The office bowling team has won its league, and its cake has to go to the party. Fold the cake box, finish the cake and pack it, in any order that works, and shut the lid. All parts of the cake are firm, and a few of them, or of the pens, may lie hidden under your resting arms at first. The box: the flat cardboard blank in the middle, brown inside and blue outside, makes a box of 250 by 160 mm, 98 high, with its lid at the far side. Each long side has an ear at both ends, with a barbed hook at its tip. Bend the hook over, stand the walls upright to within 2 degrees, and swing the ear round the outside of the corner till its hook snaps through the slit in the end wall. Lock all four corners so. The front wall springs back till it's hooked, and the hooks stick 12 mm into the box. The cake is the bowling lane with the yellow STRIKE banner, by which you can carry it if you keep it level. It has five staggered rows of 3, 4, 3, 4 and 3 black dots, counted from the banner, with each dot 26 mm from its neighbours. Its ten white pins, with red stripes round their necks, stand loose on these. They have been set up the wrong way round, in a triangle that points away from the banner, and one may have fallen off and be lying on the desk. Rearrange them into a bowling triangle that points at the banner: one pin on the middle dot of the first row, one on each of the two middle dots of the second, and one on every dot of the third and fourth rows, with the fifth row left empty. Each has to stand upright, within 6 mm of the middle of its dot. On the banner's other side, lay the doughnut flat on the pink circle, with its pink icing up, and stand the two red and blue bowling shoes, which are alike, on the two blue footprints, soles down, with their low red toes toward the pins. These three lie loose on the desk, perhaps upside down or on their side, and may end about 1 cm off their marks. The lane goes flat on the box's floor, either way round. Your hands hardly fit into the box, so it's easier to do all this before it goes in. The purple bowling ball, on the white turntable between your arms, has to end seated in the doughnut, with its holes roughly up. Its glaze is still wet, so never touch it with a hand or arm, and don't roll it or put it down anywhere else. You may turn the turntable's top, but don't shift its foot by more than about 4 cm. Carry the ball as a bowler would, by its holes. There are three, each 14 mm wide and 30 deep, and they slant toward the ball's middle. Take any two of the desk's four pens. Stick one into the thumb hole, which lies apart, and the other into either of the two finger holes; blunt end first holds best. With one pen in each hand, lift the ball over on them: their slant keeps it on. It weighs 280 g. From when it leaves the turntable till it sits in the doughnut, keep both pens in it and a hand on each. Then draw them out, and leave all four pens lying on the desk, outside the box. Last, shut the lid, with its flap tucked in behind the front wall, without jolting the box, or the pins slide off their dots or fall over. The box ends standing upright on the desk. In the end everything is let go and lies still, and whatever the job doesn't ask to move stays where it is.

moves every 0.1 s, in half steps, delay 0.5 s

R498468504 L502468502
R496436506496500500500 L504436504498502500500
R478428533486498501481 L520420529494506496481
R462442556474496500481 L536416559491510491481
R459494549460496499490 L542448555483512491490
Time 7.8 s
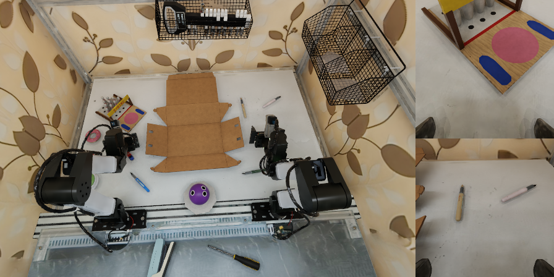C561 R558703379496537593600504503093 L400716373475559577596504528093

R459534543448496499481 L549480545473514488481
R461538544448498499481 L553500542467514488481
R463526544456500499490 L549500541471512488490
R457514547458498499481 L553488548473512486481
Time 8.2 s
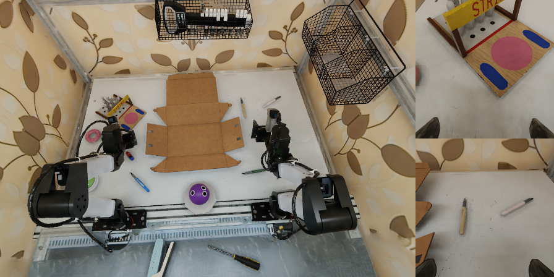C561 R556692383495535594600505504079 L400708375476560576596504527080

R457512547456498499481 L553482550473514484481
R461512546460498499490 L549482547477512486490
R457514543458498501481 L553482548475514486481
R451518539454496501482 L557484546471514486481
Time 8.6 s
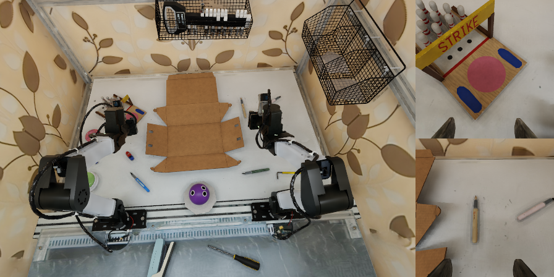C561 R549692393491554584600505507056 L407702385484568571598503520056

R454516535456496501491 L553484542475514486490
R452518533458494501486 L552486539475514486486
R459524521458494501486 L548494527475512486486
R461524519458494501495 L546496529475512488494
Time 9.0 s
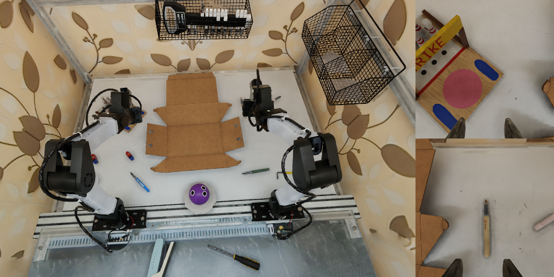C561 R542692404490568573600506507033 L414699395492576564599499513034

R465524508464494502505 L539496521479510491500
R477532490472496500500 L528508506484506493500
R485536479480498501500 L516518497488504495500
R489536481486498501496 L513524493492502495500
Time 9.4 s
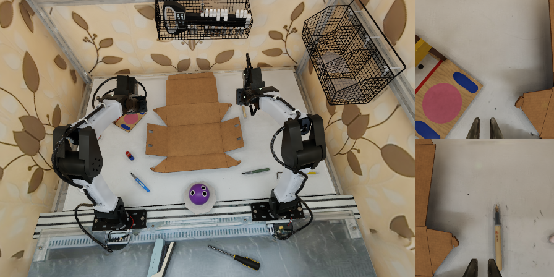C561 R536693414489579560599507508006 L421696404500582557600496507006

R489534487490498501500 L510524497494502496500
R489536489490498501500 L510524499
R489540489492498501500 L510526499
R489540491492498501500 L508530501
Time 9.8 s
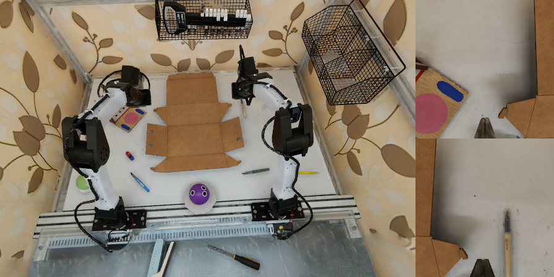C561 R532695418488586549599508509001 L426697409505587550600493504001

R488538493494498502500 L508528503
R488528495 L508520503
R488522495 L508512505
R488518495 L508508505
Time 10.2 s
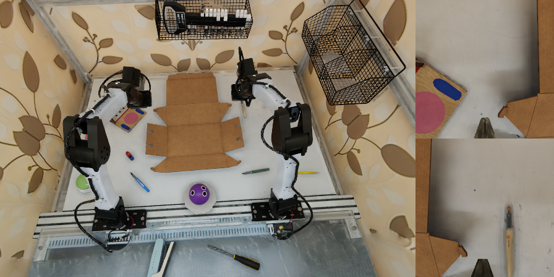C561 R532697417488587547599509509000 L426699408505588548600492503001

R488516495 L508508505
R490518493 L508508503
R490518493 L508508503
R490518493 L508508503
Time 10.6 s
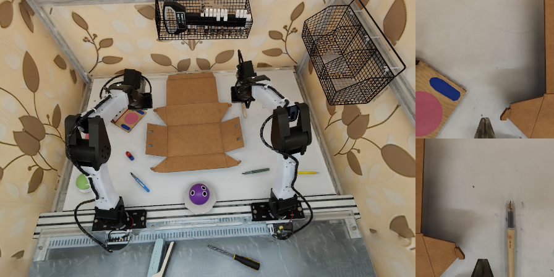C561 R532700417488588546599508509000 L426702408505588547600492503001

R490518493 L508508503
R490518493 L508508503
R490518493 L508508503
R490518493 L508508503
R490518493 L508508501
R490518493 L506504500
R490516493 L504502500
R492510493
R496504496
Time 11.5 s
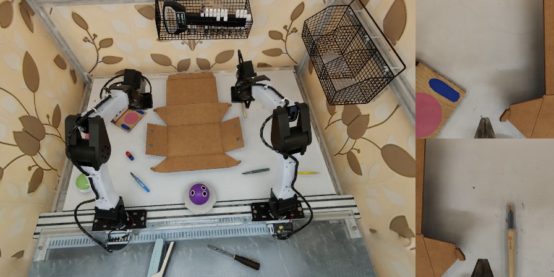C561 R532700417488588547599509509000 L426702408506588547600492503001

hold
hold
hold
R500516500 L500516498
